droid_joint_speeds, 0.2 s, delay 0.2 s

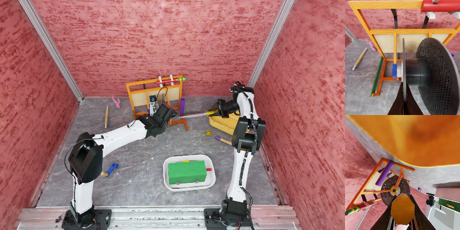R joints -12 140 131 -80 -49 60, 494 -281 133, 18 72 -67, -90 -15 -40, 25. L joints -46 115 94 -26 -46 -39, 446 25 188, 84 17 -51, 21 -98 1, 3. Camera -131 -60 883, 63 -1 -77, -1 -100 0

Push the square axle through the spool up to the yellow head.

[0.08, 0.03, -0.04, 0.54, -0.13, 0.07, 0.89, -0.05, -0.04, -0.29, 0.48, -0.19, 0.13, 1.00]
